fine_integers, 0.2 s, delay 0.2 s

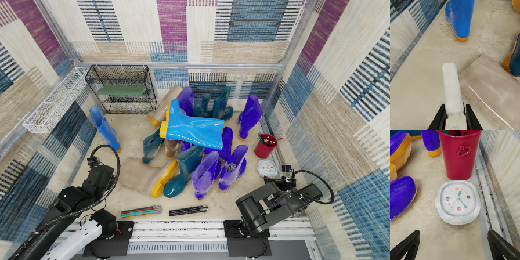R 205 -474 82, 83 0 -55, -2 -100 -3, 89. L 177 326 174, 68 31 -67, 39 -92 -4, 23. Camera -133 -68 868, 64 -1 -77, -1 -100 1
20508,-47450,8199,-27511,539,-14732,8885,17748,32604,17445,-26522,-5114,-11761,2293

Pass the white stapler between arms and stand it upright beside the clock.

20946,-43336,13485,-26775,-1775,-14576,8380,18297,29586,20391,-27698,-2302,-12950,1284
